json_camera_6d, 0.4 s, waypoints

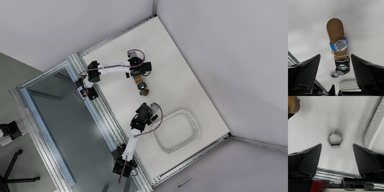R 19 128 1283, 37 -27 89, 70 72 -7, 85. L -63 -164 1288, -11 -16 98, 97 -25 6, 84. Camera 1397, 1 -12 -99
{"right": {"position": [0.019, 0.128, 1.283], "rotation": [0.619, -0.646, -0.447, 0.695, 0.715, -0.072], "gripper": 0.085}, "left": {"position": [-0.063, -0.164, 1.288], "rotation": [-0.232, -0.956, -0.182, 0.967, -0.247, 0.064], "gripper": 0.084}}

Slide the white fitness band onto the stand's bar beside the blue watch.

{"right": {"position": [0.075, 0.247, 1.197], "rotation": [0.719, -0.500, -0.483, 0.521, 0.847, -0.101], "gripper": 0.085}, "left": {"position": [-0.039, -0.058, 1.235], "rotation": [0.049, -0.875, -0.481, 0.986, 0.120, -0.118], "gripper": 0.085}}
